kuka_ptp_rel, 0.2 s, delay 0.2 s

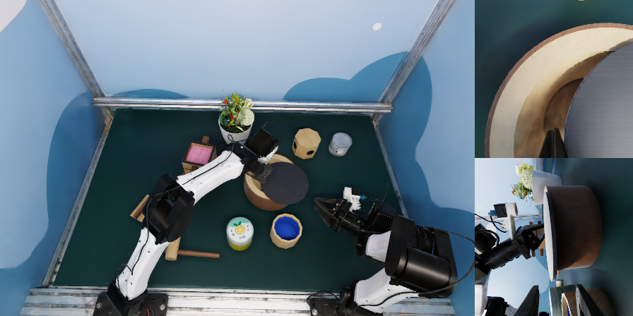R joints -21 94 15 47 -72 59, 298 -250 91, 61 78 -16, -10 -13 -99, 36. L joints -41 133 115 -43 -1 -4, 426 -68 76, 37 -28 -89, -61 -80 -1, 0. Camera -80 7 901, 56 1 -83, 3 -100 1

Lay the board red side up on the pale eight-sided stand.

R: PTP_REL {A1 3.49, A2 3.80, A3 2.36, A4 6.26, A5 2.62, A6 3.85}
R: GRIP(35.1)
L: PTP_REL {A1 -0.10, A2 -3.94, A3 -2.32, A4 -2.75, A5 -0.08, A6 -0.47}
